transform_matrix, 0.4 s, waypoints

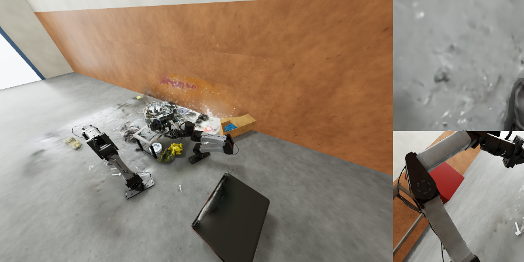R 128 -36 299, 32 94 11, 63 -12 -77, 40. L 435 396 135, 36 -1 -93, 78 -54 31, 8. Camera -491 77 903, 61 -38 -69, -52 -85 0
right matrix: 0.711 0.628 0.316 0.128 -0.310 -0.124 0.943 -0.036 0.631 -0.768 0.107 0.299; gripper: 0.040
left matrix: 0.507 0.781 0.365 0.435 0.842 -0.540 -0.014 0.396 0.186 0.314 -0.931 0.135; gripper: 0.008

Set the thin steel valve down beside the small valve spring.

right matrix: 0.718 0.626 0.303 0.126 -0.310 -0.102 0.945 -0.039 0.623 -0.773 0.120 0.312
left matrix: 0.550 0.802 0.231 0.458 0.804 -0.584 0.113 0.453 0.226 0.124 -0.966 0.086; gripper: 0.000
